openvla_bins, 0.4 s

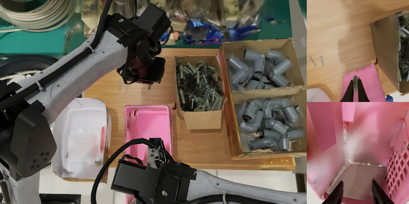R -3 221 618, -15 36 92, 99 0 16, 42. L -9 -62 689, 21 27 94, 95 17 -26, 5. Camera 729, 0 -35 -94

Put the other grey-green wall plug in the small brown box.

128 128 128 128 128 128 117 165 125 125 129 128 128 0
